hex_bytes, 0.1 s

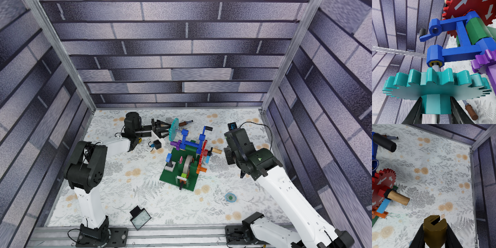R 208 640 387, 13 73 67, 96 -27 10, 26. L -78 706 541, 97 12 21, -7 97 -22, 36. Camera 903, 0 78 63, 100 0 0

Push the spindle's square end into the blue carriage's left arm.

800800800800800800FFF80E80681D800800800FFF
